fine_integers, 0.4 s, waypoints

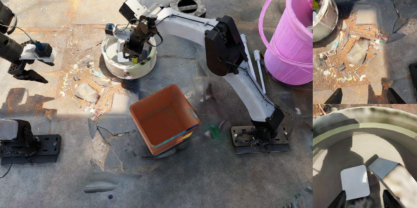R 360 65 46, 12 46 -88, 97 -23 1, 52. L 194 303 173, -9 -50 -86, -99 17 0, 62. Camera -200 -17 781, 40 -3 -92, -5 -100 1
36003,6460,4579,-21840,-17279,-5619,5223,19387,30338,17267,17326,-20593,4747,6243

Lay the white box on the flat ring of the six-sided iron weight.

35306,6644,2653,-21953,-17251,-5151,5138,19368,30306,17287,17323,-20592,4750,6186
